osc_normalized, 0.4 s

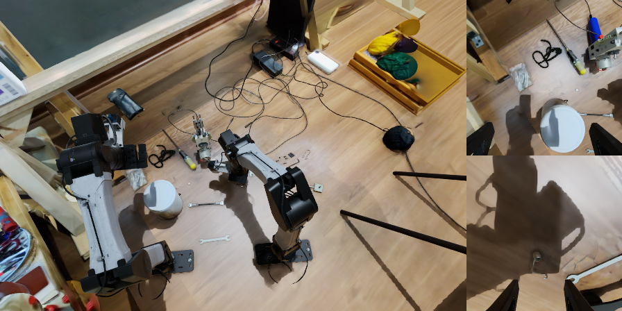R 278 -76 59, 2 0 -100, 96 -29 2, 46. L 272 255 306, 48 1 -88, 1 -100 -1, 95. Camera -88 -34 954, 46 -3 -89, -8 -100 -1

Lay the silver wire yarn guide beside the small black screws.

[-0.002, 0.000, 0.004, -0.008, 0.001, -0.005, 0.03, 0.000, 0.000, 0.000, 0.000, 0.000, 0.000, -1.00]
